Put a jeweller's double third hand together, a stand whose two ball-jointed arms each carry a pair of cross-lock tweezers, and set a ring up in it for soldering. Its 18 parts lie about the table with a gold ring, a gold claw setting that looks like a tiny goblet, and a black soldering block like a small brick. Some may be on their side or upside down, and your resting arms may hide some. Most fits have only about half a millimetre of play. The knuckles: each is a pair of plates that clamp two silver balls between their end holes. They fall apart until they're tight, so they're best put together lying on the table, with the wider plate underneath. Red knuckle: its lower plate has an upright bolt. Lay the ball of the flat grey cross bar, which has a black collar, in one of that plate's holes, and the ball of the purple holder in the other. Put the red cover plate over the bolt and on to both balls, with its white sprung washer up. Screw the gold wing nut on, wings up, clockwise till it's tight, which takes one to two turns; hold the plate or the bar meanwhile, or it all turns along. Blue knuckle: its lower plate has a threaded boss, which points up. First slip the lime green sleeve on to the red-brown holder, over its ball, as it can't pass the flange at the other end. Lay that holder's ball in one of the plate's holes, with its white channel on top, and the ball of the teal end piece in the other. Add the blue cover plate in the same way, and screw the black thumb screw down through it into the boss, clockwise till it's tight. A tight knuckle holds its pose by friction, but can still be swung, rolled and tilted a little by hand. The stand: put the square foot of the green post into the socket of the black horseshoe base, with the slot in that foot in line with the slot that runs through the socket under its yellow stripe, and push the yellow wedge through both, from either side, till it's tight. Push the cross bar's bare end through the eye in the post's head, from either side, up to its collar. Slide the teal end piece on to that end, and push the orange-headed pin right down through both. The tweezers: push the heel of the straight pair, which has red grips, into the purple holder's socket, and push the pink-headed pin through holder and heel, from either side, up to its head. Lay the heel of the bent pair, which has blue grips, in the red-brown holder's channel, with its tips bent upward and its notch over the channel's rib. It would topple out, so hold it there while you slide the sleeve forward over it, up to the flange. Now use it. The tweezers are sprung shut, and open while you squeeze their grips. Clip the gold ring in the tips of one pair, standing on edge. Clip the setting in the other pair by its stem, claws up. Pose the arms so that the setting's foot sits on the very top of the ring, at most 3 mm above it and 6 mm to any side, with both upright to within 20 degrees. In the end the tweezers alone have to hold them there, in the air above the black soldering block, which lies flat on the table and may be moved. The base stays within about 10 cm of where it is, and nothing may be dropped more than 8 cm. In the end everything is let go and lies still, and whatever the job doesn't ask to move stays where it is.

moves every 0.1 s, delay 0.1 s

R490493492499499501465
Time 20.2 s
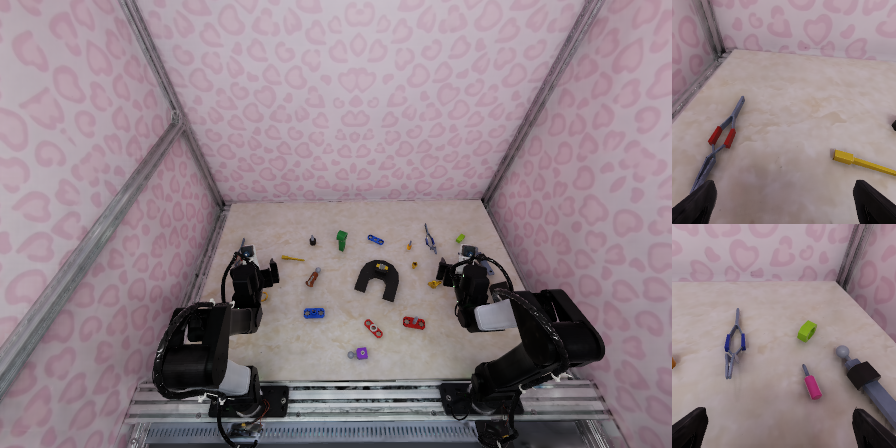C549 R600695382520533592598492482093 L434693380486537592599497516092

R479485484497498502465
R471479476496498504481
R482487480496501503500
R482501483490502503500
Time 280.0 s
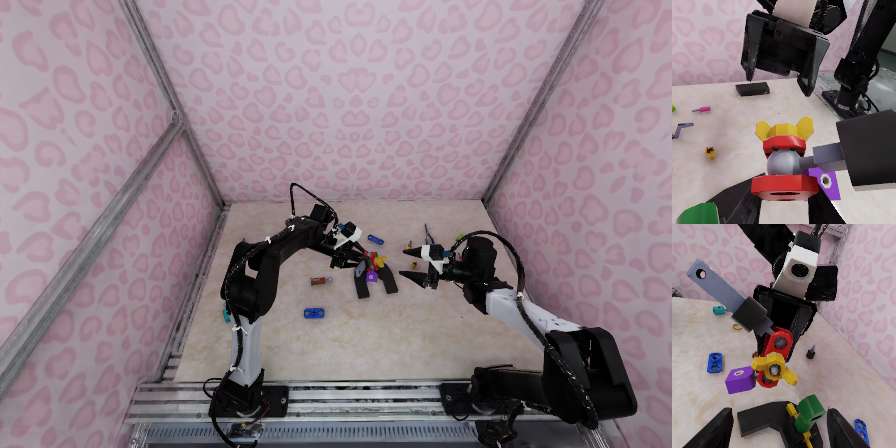C549 R545663360406514532528477593060 L522670366593519469469495405032

R503492515502506501500 L498490513523499488490
R503493514503506500500 L500489512523499487490
R502494512503504500500 L507489508519499489490
R502495508502503500500 L511489507515500492490
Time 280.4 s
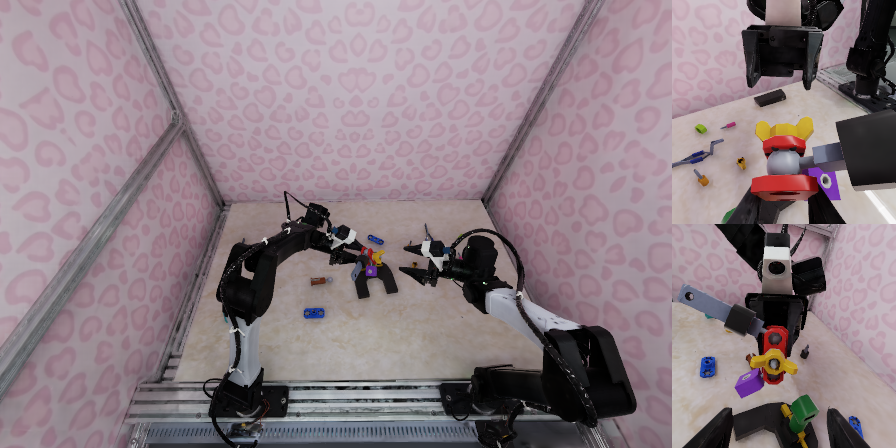C549 R545662362407513535532479592060 L522669370595515473471519406032

R501497505 L513491505510500494490
L512492503507500496490
L513496499504500497490
L513497498504500498490
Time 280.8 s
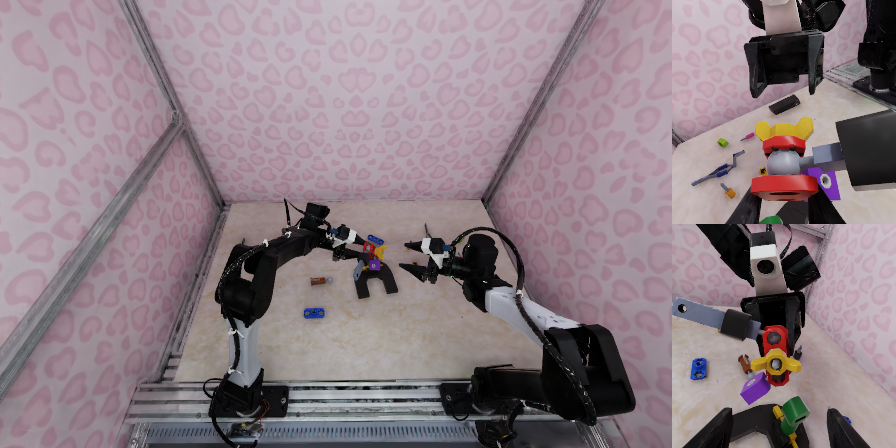C549 R546660364408513538534477591060 L524667372596511475473533409032

L512498499503499498490
L510498500503499499490
L507500501
L505501501
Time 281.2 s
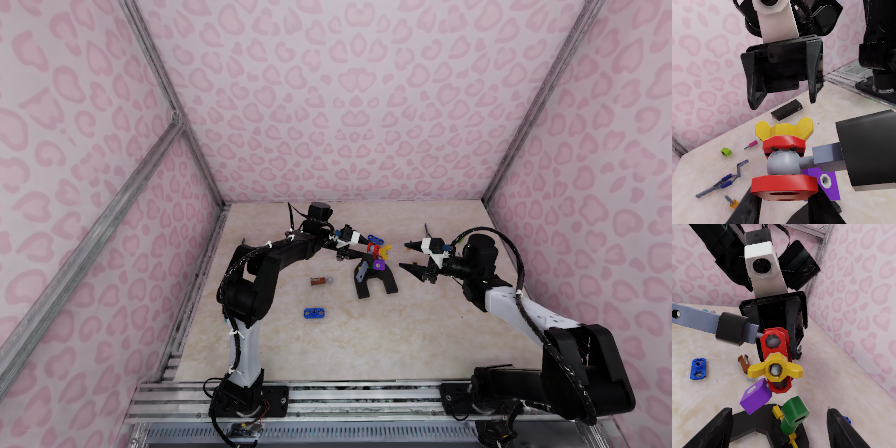C549 R546660364408513538534477591060 L527666371596509474473538411032

L504502501
L504503501498498501490
L504503501498498502490
L503504501498498502490
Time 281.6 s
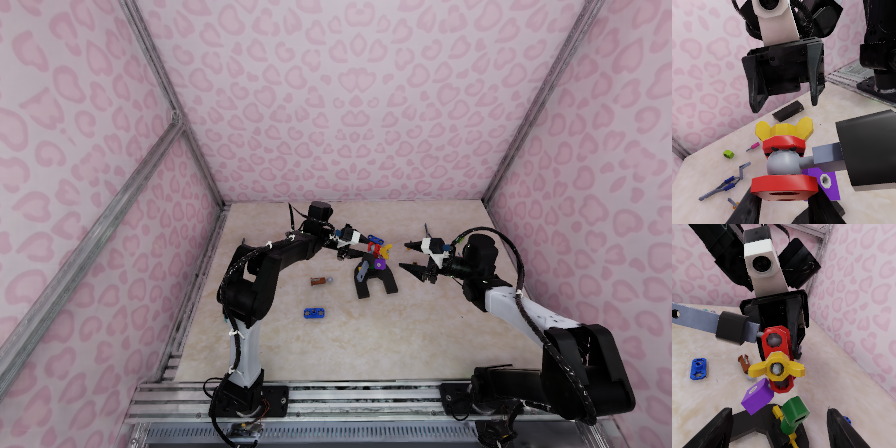C549 R546661364408513538534477591060 L527666372596509474473539412032

L502503501499498502490
L501503502
L500502501
hold
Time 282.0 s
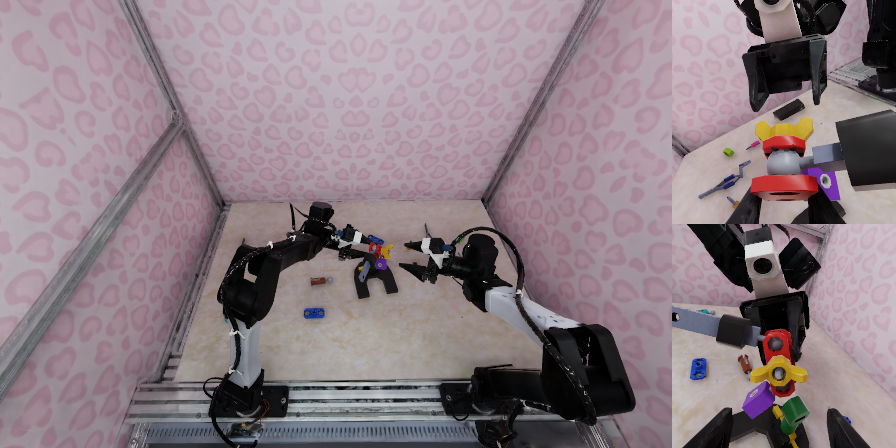C549 R546661364408513538534477591060 L528666372596510476474538411032

hold
hold
hold
hold
